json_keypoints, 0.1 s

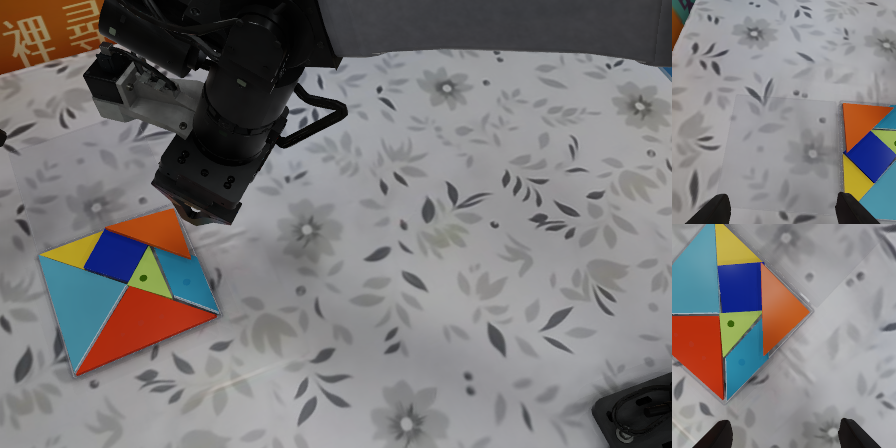R 297 56 118, 23 28 -93, 76 -65 0, 62. L 425 230 138, 11 -72 -68, -98 -18 3, 60. Camera -77 72 608, 51 -19 -84, -33 -94 1
{"right": {"points": [268.6, 22.6, 229.4, 265.5, 82.4, 117.6, 328.1, 29.1, 117.6]}, "left": {"points": [411.8, 317.4, 219.6, 385.5, 223.4, 139.2, 464.1, 237.6, 136.5]}}

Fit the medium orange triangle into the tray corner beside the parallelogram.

{"done": true}
